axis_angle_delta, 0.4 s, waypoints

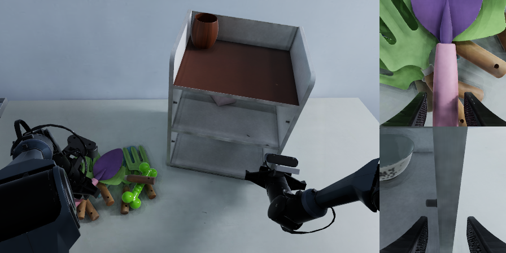R 360 -161 71, 87 -25 -42, -26 -96 1, 37. L 297 376 80, 16 -12 -98, -50 -86 2, 37. Camera -111 182 728, 70 -12 -71, -9 -99 8

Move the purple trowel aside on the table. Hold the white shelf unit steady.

right position: 0.4 0.1 -0.2; rotation: 0.33 0.63 0.70 1.2; gripper: 3.6
left position: 0.0 -0.2 -1.1; rotation: 0.56 -0.43 -0.71 0.7; gripper: 3.6
